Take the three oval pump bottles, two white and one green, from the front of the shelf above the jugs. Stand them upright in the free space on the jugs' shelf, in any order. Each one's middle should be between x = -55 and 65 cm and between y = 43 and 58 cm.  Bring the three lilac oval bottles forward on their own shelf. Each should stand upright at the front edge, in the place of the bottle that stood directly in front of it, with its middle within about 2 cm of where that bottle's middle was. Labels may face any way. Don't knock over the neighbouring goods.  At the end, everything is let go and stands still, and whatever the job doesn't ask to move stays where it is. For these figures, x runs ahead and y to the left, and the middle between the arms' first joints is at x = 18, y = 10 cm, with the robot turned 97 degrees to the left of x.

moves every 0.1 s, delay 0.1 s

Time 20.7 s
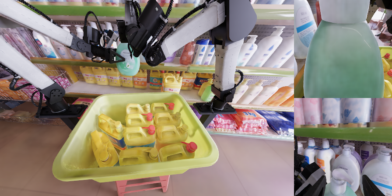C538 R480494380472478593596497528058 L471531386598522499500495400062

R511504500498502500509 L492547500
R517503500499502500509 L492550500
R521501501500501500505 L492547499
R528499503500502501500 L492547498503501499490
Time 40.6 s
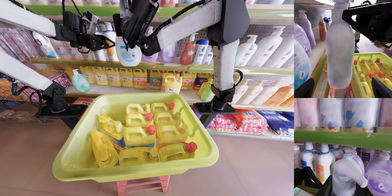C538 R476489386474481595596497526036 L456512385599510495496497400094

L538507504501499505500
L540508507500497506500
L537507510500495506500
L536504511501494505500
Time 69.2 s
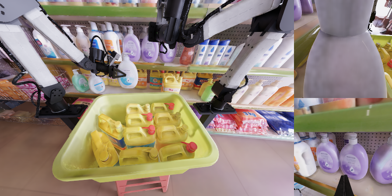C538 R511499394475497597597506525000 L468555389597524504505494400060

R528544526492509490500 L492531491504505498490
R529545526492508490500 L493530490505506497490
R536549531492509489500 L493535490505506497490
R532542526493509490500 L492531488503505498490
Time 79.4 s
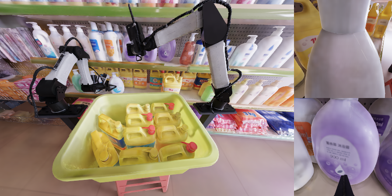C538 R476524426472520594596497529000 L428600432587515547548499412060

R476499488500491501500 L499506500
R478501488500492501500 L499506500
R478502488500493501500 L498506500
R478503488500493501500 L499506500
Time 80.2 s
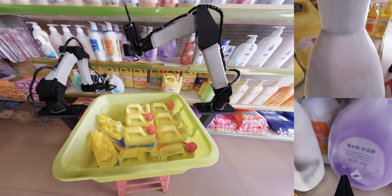C538 R469524426465520592593498536000 L428600432587515547548499412060

R488501488500495500500 L498506500
R489501488500496500500 L499506500498499501490
R489501488500496500500 L498506500497499501490
R489501488500496501500 L499506500497499501490
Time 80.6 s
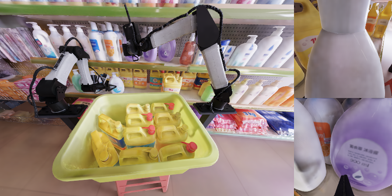C538 R468524425464519591593498537000 L428600432587515547548499412060

R491501490500496501500 L499506500497499501490
R494501494 L499506500497499501490
R498500499 L498506500497499501490
L499505500497499501490
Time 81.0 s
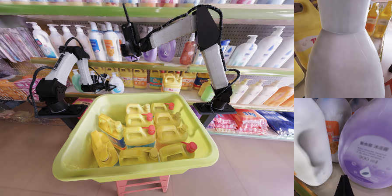C538 R466524422461519590591498540000 L428600432587515547548499412060

L499506500497499501490
R501501502 L499506500497499501490
R501502501 L499505500497499501490
R501503501 L498505500497499501490
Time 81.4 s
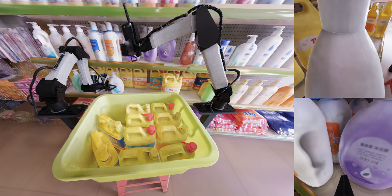C538 R466524422460519590591499541000 L428600432587515547548499412060

R501502501 L498506500497498501490
R501502501 L499506500497498501490
R501502501 L499505500497499501490
R501502501 L498506500497499501490
R500502512 L499506500497499501535
R499502523 L499506500497499501535
R494500530 L499505499496499500530
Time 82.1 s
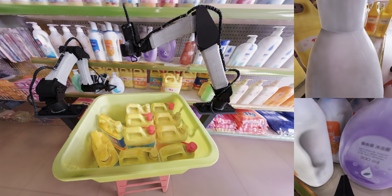C538 R465524422460519590591499541000 L428600433586515548548501412064

R493495537 L505504490493503497500
R494492538 L497498482492504496500
R494494535 L487493477492503497500
R497498535 L477486473494502497500
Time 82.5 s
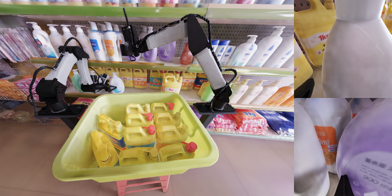C538 R461525432459517589591501542000 L424602434583519553554502416094

R504501540499502496500 L473475474498503498500
R511503538499504496500 L476470473500504499500
R516505532499505495500 L479471468500505499500
R516505522498505495500 L491475459498506500500
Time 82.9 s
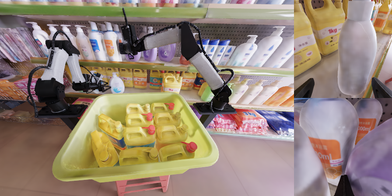C538 R458524440456516588590502544000 L413597428578523558559500420094

R513504514498504495500 L500479451496507500500
R511503511499504496500 L508482453496508500500
R512497507499504496500 L510483457496507499500
R512490503499504497500 L509484460497506499500
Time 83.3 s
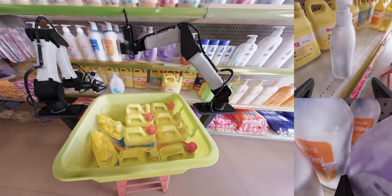C538 R459524441456517588590501544000 L409592417577528558560501420094

R515485494499504497500 L509488468497506497500
R517479484499504497500 L508491479498505496500
R520477472499504498500 L508493488499505495500
R525474464500505499500 L509493489499505495500
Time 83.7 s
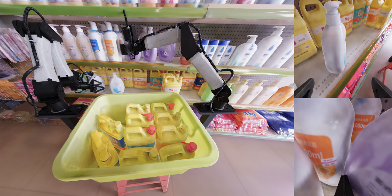C538 R459525441457519588590499544000 L409590411576532557559502419094

R527468461501504502500 L509492490499505494500
R528464462502503505500 L508492490499505494500
R531463469503502508500 L508491492499504495500
R535463476504502509500 L506492494500504496500
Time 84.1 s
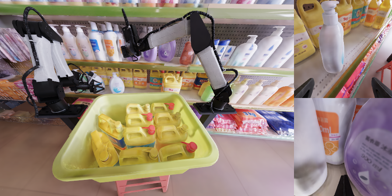C538 R464528430459525588589492544000 L409590410577532555558500419094

R539465484504501510540 L504494497500503497500
R540467488504500510540 L503498498
R538468491505499510540
R533469495505498510540
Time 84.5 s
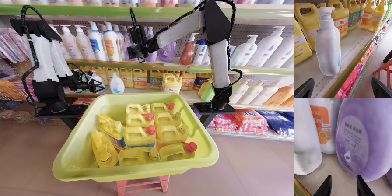C538 R475528423458524587589492545043 L411588408580529553555498417094

R528470496505497510540
R521471500504498509528
R519471500504499508512
R516472500503499508500
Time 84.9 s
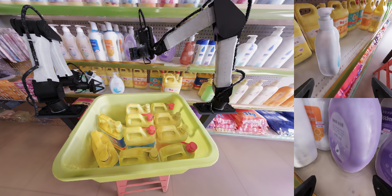C538 R482528422456522587588494546092 L411588408580528553555498417094

R517475499503498507500
R517475500503499506500
R517475501503499506500
R516475500503499506500
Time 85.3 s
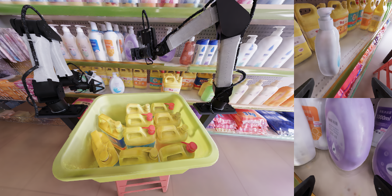C538 R485529422454521587588495548094 L411588408580528553555498417094

R516475500503499506500
R513475500503499506500
R510474499503499506500
R509474499503499506500
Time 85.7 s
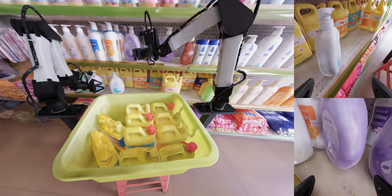C538 R487529423454520586588495548094 L411588408580528553555498417094

R508474499503500506500
R509474499502500506500
R509474499502500505500
R508477499502500505500
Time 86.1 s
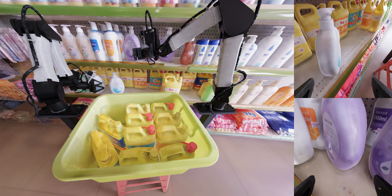C538 R488527422453519586587496549094 L411588409580528553555498417094

R505485500501500503500
R501497500
R499506500
R499507500
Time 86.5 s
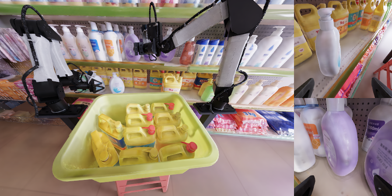C538 R490521422452515587587499548094 L411588409580528553555498417094

R499507500
R499506500
R499506500
R499506500
R499506500
R500506500
R499506500
R494505512
R489505523500499499500
R483504532
R480499534
R478493530
